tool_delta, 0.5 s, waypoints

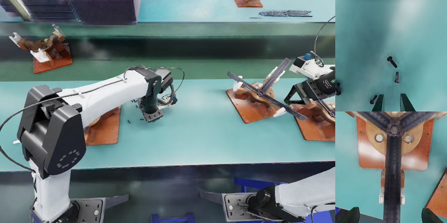R 462 403 275, -7 98 16, 95 2 30, 73. L -60 549 263, -3 100 -1, 48 0 -88, 20. Camera 586, 2 88 47, 100 -2 0

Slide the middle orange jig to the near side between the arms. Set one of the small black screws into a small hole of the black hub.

R500500500500500500501 L508504499499502501499
